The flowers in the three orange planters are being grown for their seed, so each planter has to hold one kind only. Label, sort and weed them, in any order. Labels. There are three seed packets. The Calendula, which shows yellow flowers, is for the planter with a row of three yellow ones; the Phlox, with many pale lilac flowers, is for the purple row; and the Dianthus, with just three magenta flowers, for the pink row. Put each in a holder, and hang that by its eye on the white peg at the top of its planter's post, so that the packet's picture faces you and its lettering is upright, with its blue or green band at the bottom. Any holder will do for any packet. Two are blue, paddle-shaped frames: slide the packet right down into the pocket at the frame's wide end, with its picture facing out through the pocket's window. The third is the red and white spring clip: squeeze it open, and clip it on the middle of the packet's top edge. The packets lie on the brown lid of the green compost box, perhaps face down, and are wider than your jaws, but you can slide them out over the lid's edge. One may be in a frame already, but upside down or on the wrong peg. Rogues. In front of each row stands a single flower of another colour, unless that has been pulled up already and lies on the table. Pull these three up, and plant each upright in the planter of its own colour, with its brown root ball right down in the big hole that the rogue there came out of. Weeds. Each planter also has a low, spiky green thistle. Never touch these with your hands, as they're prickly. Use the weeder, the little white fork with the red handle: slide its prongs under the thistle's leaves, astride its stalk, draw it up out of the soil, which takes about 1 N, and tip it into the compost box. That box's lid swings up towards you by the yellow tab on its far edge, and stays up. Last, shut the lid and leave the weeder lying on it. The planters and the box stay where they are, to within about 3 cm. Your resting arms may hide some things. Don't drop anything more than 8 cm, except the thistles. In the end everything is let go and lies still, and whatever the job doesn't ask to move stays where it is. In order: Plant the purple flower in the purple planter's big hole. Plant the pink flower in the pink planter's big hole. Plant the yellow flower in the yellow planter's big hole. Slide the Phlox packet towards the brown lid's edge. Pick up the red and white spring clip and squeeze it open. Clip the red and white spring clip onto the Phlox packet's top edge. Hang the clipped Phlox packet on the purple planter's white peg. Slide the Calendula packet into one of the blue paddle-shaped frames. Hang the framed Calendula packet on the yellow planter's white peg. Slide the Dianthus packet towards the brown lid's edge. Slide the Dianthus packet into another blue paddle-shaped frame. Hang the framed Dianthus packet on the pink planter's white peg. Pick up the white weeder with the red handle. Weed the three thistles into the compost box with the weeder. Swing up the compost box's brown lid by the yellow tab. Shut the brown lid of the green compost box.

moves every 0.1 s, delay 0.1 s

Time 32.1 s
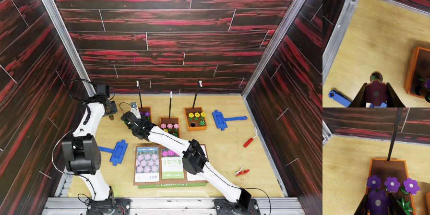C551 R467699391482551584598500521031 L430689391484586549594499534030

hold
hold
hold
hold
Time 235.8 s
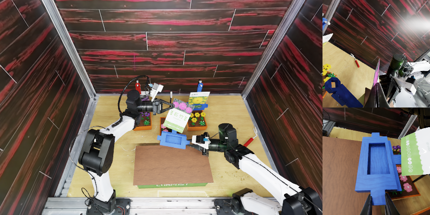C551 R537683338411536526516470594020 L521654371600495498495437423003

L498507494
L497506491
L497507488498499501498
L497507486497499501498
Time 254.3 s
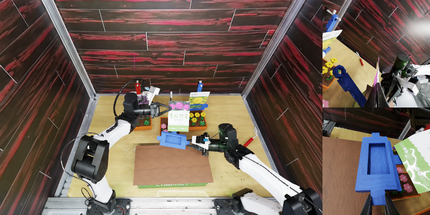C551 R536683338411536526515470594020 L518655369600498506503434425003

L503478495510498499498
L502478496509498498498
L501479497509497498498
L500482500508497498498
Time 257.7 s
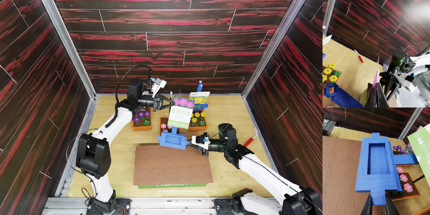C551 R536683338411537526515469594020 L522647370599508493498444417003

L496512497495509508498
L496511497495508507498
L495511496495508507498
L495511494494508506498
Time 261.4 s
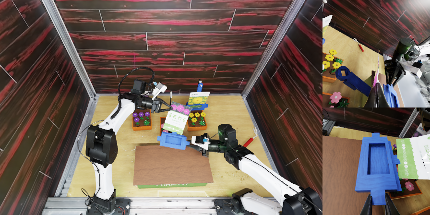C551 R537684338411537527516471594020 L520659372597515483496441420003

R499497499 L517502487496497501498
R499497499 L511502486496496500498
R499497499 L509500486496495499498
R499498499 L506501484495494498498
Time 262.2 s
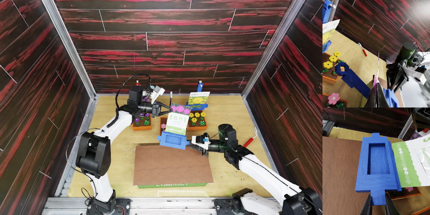C551 R536683337411536526516471594020 L519660369599510498504440420003

L499513480484497499498
R500502499 L498514483480498500498
L498517481475500500498
L498522480471501501498
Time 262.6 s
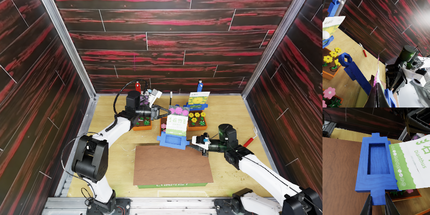C551 R536683337410535525515470594020 L517662368600509503508431428003

L497526479470502502498
R501500502 L499522478474504502498
R501499503 L499520477477504502498
R501499503 L500519476478505502498
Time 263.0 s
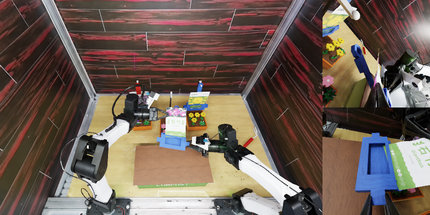C551 R536683336410536524514471595020 L515666368599510505512420442003

R500499503 L500519475479505502498
R500499503 L502516474482506501498
R500499503 L503514472484506501498
R501499503 L504513470486507500498
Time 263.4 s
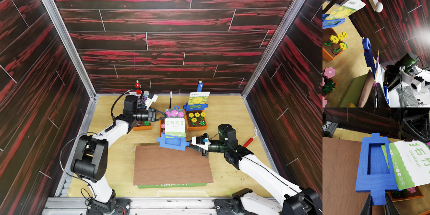C551 R536683336410536524514471595020 L513670368599512507514414452003

R501498503 L505513468486507500498
R500498503 L505513468486507500497
R500498504 L507512469487508500497
R500497504 L508510470489509500497
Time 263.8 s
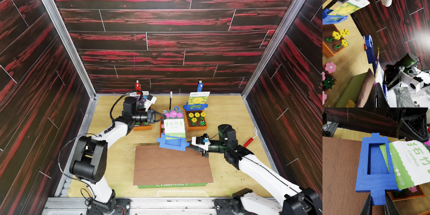C551 R536684336410537524514473595020 L512671367599513508515411456003

R500497505 L508509471490509500498
R500496505 L509509471490509500498
R500497504 L509509471490509500498
R500496504 L509509471490509500498
R500496504 L509509471490509500498
R500496504 L509509471490509500498
R500496504 L505507475491504498498
R500496504 L501506479492500496498
R500496504 L502503484495500496498
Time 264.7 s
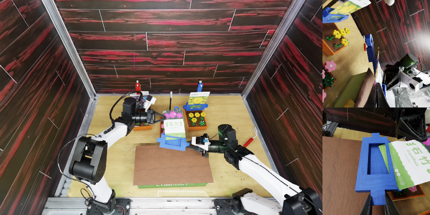C551 R536684336410537524514473595020 L511672367599512509515410458003

R500496504 L505498491498502497498
R500496504 L507493495503503498498
R500497502 L508492498506504499498
L510490499510505500498
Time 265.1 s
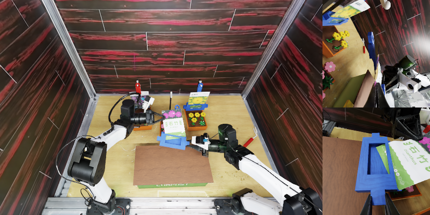C551 R536683338411536527516470594020 L511670367599509512514411457003

R500502498 L510490500513505500498
R499506495497498499490 L511491500513506501498
R499508492495497499490 L512490500513507501498
R499509491495497499490 L513488500513508501498
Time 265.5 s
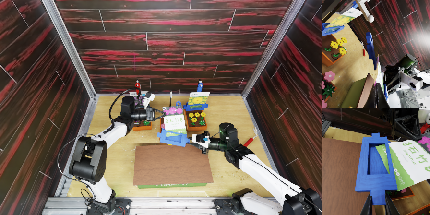C551 R536681340411534530518465592020 L512666369599508510512416447003

R499510491494497499490 L513486500514507501498
R499511491494497499490 L512485501514506501498
R500511491494498499490 L512484503514506501498
R500511492494498499490 L511483502514505501498
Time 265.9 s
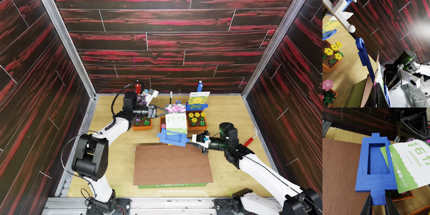C551 R536680340411534529517465592020 L514662370600507503507423437003

R500511493494499499490 L510483500514504501498
R501510495495499499490 L509484495513504501498
R501509497496500499490 L509484494512503501498
R501508498497501499490 L508483493511502500498
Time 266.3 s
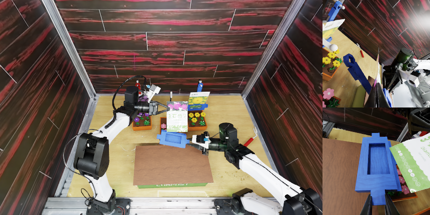C551 R536681338410535527515468593020 L516657371600507498504431428003

R500506499 L507482491510501500498
R501504500 L506480490510501500498
R501501502 L505475488511500499498
R501501502 L504474489511500499498
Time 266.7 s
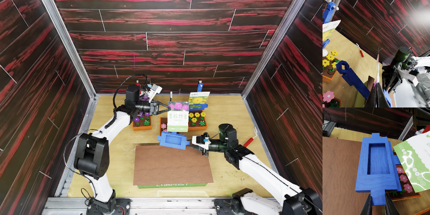C551 R536683337410536526515469594020 L517656369600509496503434425003

L503476490510499499498
R501500502 L503480493508499499498
R501500502 L503482494507499499498
L503483495507499499498
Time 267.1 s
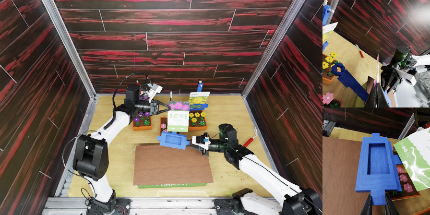C551 R537683338411536526516470594020 L517654368600509496502437423003

L503482495507499499498
L503484496506499499498
L502488498504498499498
L501495501
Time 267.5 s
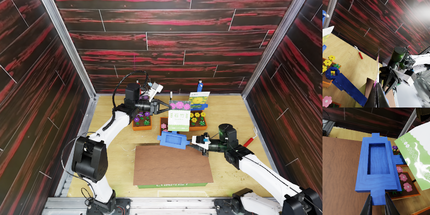C551 R537683338411536527516470594020 L518651367600508495501440420003

L500501503
L500503503
L500504502
L500504501
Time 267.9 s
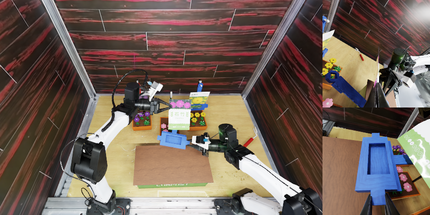C551 R537683338411536527516470594020 L518649367600507497502442419003

L500504500
L500505500
L500505500
L500505500
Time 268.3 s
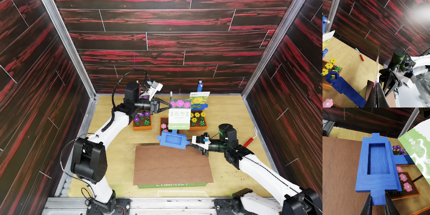C551 R537683338411536527516470594020 L518649367600507498502442419003

L500504500
L500503500
L500503500
L500502500
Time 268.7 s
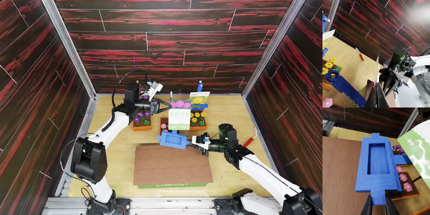C551 R537683338411536527516470594020 L518649367600507498502441419003

hold
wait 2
R500499501501493497490
R501500503501487495490
R500499502501486495490
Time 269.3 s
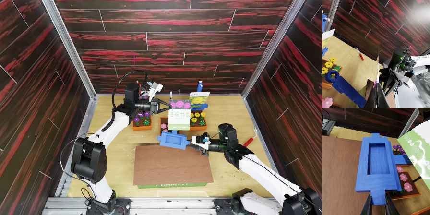C551 R537683339411538524512469594020 L518650367600507498502441419003

R501501499501489497490
R500503492500491498490
R500502493499494500490
R499500496499496500490 L499502501
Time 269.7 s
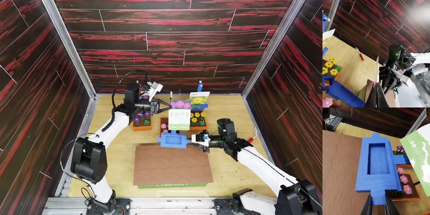C551 R537683339411541518504468595020 L518650367600507498502441419003

R499498498499497501490 L499503501499500500498
R499498499 L496506502495500501498
L494510503492500502498
L492514504489499503498
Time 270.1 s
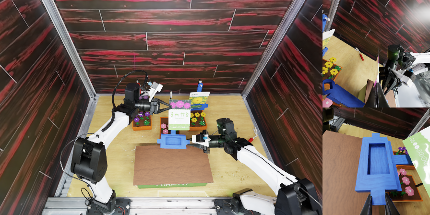C551 R537683339410540516503469595020 L518650367600508497502440420003

L491516504487499504498
L490514505488499503498
L490511505489499503498
L492507504492500502498
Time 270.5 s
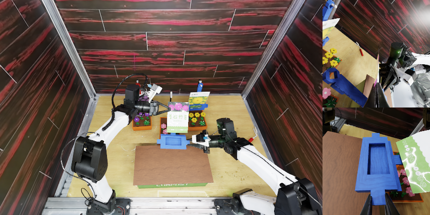C551 R537683338410540515502469595020 L516655367599511497506431428003

L492505504493500501498
L492503503494500501498
L492503504494500501498
L493501503495500501498
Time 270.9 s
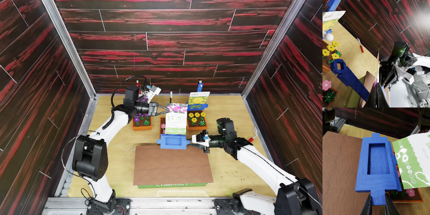C551 R537683338410540515502469595020 L515658368599514497508425434003

L495499503
L496497501
L497495502
L497495502
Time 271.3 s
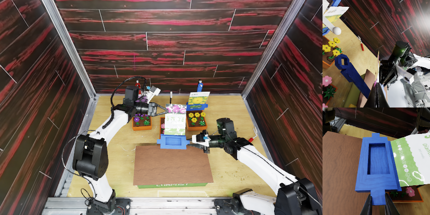C551 R537683338410540515502469595020 L514660368599515497510423437003

L497494502
L497495502
L498497501
hold
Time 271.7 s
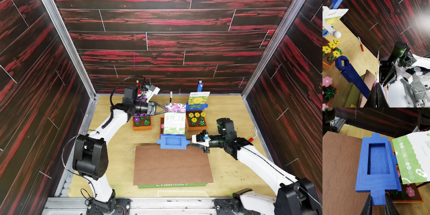C551 R537683338410540515502469595020 L513658369599514497509423436003

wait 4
L499502500
L498505499500499500498
L497507499499498500498
L496510499
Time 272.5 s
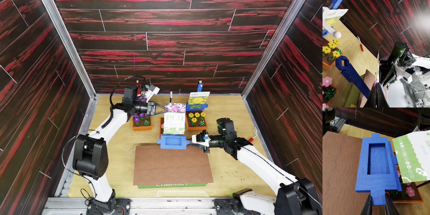C551 R537683338410540515502469595020 L513659369599514497509423436003

L497511499
L498510499
L499508499
L499507499
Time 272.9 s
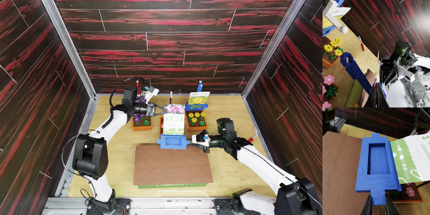C551 R537683338410540515502469595020 L512661369599514497509423437003

L499508498
L498510496497499500498
L498512494495499500498
L498511493494499500498
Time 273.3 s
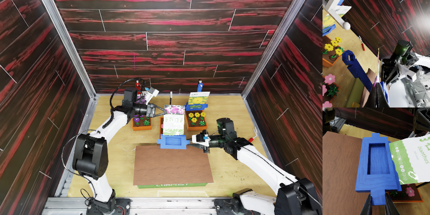C551 R537683338410540515502469595020 L512663369599514497509423437003

L499507493496499499498
L499505492496499499498
L499504491496499499498
L499501491496499499498
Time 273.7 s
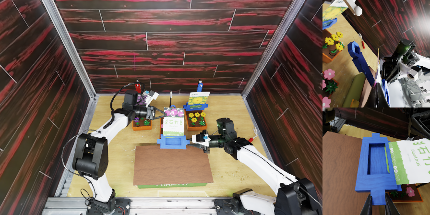C551 R537683338410540515502469595020 L512667368599514497510418443003

L499498492
L499495493
L499494494
L499494494
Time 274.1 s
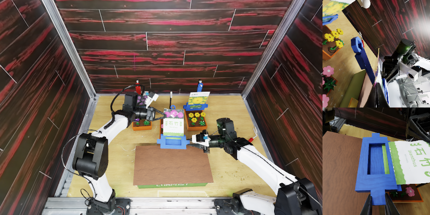C551 R537683338410540515502469595020 L512668367599514497510417446003

L499495495
L500497497
hold
hold
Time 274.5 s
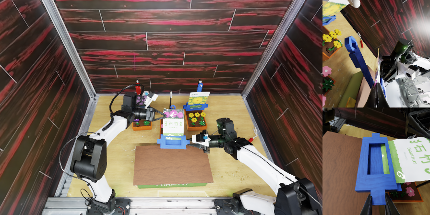C551 R537683338410540515502469595020 L511666366599513498509417444003

hold
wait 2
L500505497497499501498
L500508494493499501498
L499511492490499501498
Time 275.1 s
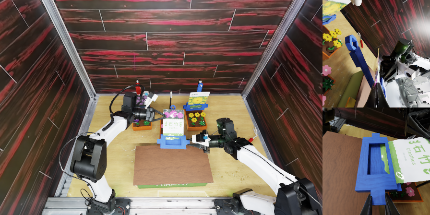C551 R537683338410540515502469595020 L511667365599513498510416446003

L499510492490499500498
L499509491490499500498
L500508491491499500498
L501503494494499500498
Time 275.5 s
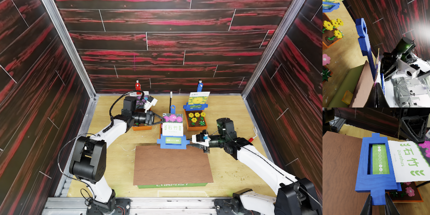C551 R537683338410540515502469595020 L510672362599514497511411456003

L501502494496499499498
L501502494497500499498
L502502493497500500498
L502502494
